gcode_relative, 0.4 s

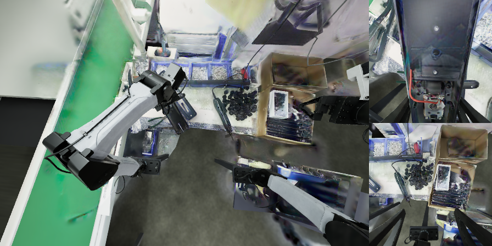R 280 -352 321, 49 1 -87, 1 -100 0, 95. L 346 187 156, 30 22 -93, 58 -81 -1, 74. Camera 122 55 642, 23 5 -97, 8 -100 -3

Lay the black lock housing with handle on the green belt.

T2 G91 G1 X-10.0 Y45.5 Z-0.5 A-1.0 B1.6 C-2.2 S33.5
